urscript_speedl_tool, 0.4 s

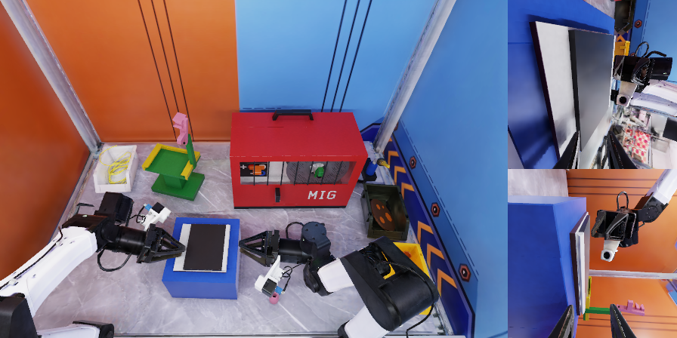R -22 718 348, -99 5 12, -5 -100 -3, 35. L -188 707 332, 89 46 1, 46 -89 -1, 27. Camera 873, 0 76 65, 100 0 0

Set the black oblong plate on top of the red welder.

speedl(in_tool([-0.001, -0.002, -0.001, 0.00, -0.01, 0.00]), a=5) # right
rq_move(159) # right
speedl(in_tool([0.000, 0.000, 0.000, 0.00, 0.00, 0.00]), a=5) # left
rq_move(179) # left
